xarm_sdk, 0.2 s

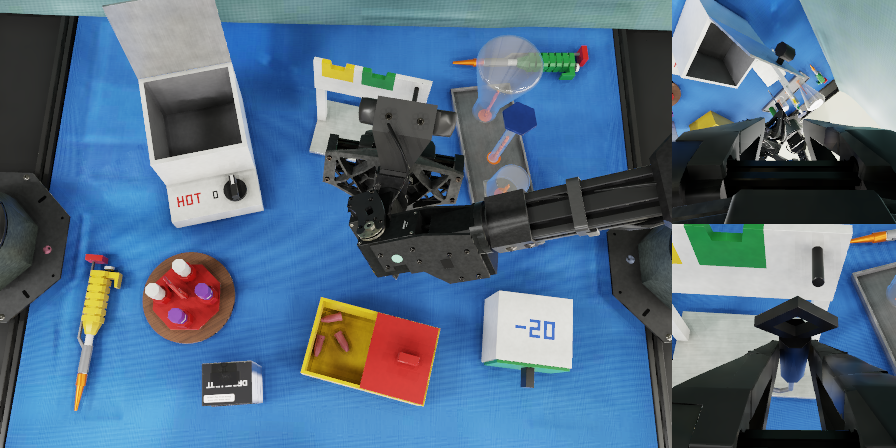R 128 -70 148, 83 -13 -54, -15 -99 1, 14. L 228 283 325, 4 -71 -70, 75 -44 49, 32. Camera -180 4 819, 27 0 -96, 3 -100 1
right.set_servo_cartesian([128.2, -69.8, 148.3, 179.2, -57.5, -7.8])
right.set_gripper_position(181)
left.set_servo_cartesian([227.9, 283.1, 325.5, 145.0, 31.0, 39.8])
left.set_gripper_position(406)

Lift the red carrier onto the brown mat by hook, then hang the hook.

right.set_servo_cartesian([137.7, -79.2, 147.1, 179.2, -57.5, -10.3])
right.set_gripper_position(0)
left.set_servo_cartesian([227.9, 283.1, 325.4, 145.2, 31.0, 39.9])
left.set_gripper_position(418)
